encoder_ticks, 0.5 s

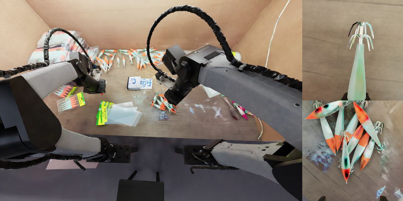R joints 32 86 69 -67 -1 -14, 235 -77 127, 7 7 -99, 73 -69 0, 53. L joints 15 95 60 -44 2 12, 313 307 51, 19 1 -98, 6 -100 0, 15. Camera 29 6 568, 40 4 -91, 2 -100 -4
2413,3030,2834,1287,2031,1886,53,2221,3131,2725,1550,2072,2179,15

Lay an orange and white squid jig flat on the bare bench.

2417,3039,2832,1277,2032,1883,51,2278,3187,2781,1573,2107,2285,0
